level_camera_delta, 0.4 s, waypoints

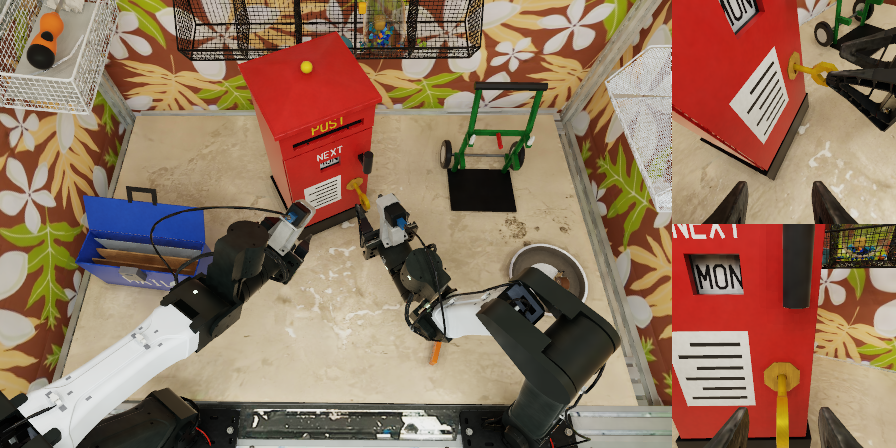R 54 692 389, -41 -4 91, 91 0 41, 46. L -82 676 327, 44 50 75, 77 22 -60, 45. Camera 855, -1 89 45, 100 2 0

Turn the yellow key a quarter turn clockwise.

R493515514496498498499 L500500500500500500499
